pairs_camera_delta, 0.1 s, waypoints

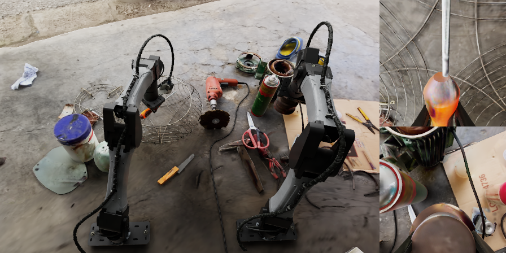R 386 -116 876, 20 12 97, 91 34 -23, 62. L -161 -77 979, -8 51 86, 72 63 -30, 29. Camera 861, 2 -57 -82

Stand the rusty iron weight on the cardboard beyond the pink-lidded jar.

R: position x=+1 y=-5 z=+0 rotation rx=+1.2 ry=+0.3 rz=+0.0 grip=-41 | L: position x=-2 y=+14 z=+17 rotation rx=-3.0 ry=+0.1 rz=+1.1 grip=-29
